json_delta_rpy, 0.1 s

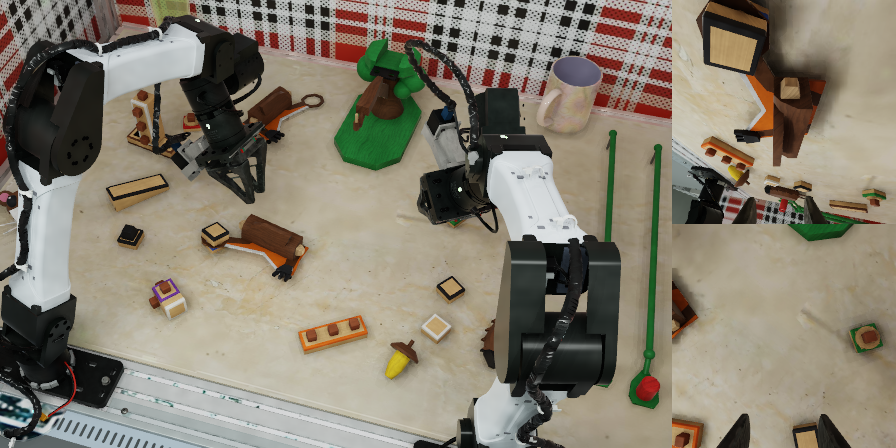R 322 -164 150, 37 43 -82, 62 -78 -13, 40. L 308 107 107, -26 -45 -86, 96 -16 -21, 30. Camera -397 -216 952, 62 17 -77, 27 -96 0

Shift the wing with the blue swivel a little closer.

{"right": {"grip": 0.43}, "left": {"position": {"x": -0.2, "y": -0.3, "z": -0.4}, "grip": 0.31}}
